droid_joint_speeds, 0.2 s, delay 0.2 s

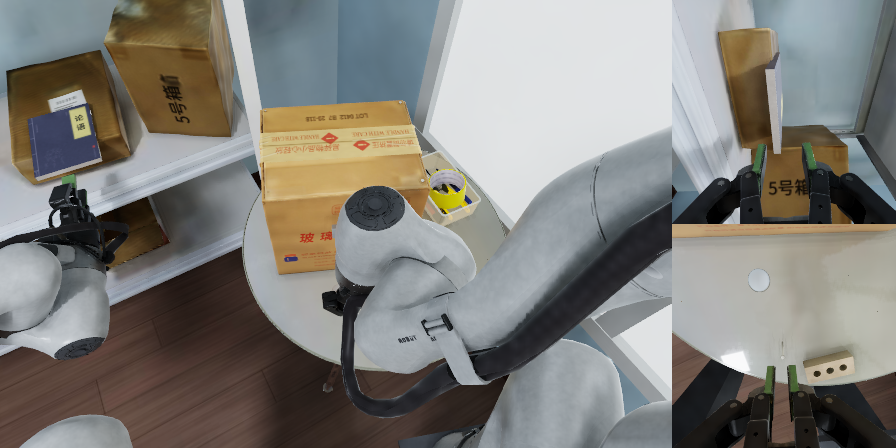R joints 59 -21 -43 -171 -31 152 51, 286 -99 92, 1 0 -100, -5 -100 0, 16. L joints -79 -74 114 -136 -148 131 145, 614 412 156, 98 17 -2, 2 -1 100, 40. Camera 8 2 838, 54 -11 -84, -18 -98 1

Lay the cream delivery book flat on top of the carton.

[0.02, -0.02, -0.02, 0.00, -0.03, -0.05, 0.04, 0.82, -0.11, 0.02, 0.05, 0.07, -0.05, -0.11, -0.01, 0.56]
